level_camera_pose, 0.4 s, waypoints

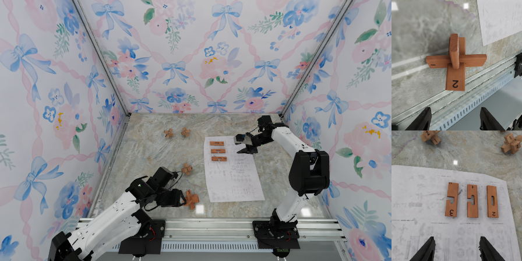R 235 744 485, -69 72 9, -5 -16 99, 49. L -69 781 216, 57 82 0, 82 -56 -14, 54. Camera 879, 0 78 63, 100 -1 0
R559686371431572509495484599049 L483695304557582500582444486054

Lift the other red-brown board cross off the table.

R559686371431572508495484599050 L491707305561579503579440485055
